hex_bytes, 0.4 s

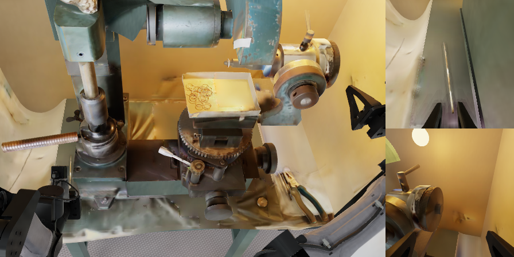R 388 427 451, -31 0 95, 95 2 31, 91. L -251 894 437, -5 55 84, 100 1 5, 21. Camera 907, 9 79 61, 99 -11 0

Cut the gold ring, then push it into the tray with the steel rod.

8008008008008008000017AF8088417FC808800C6F
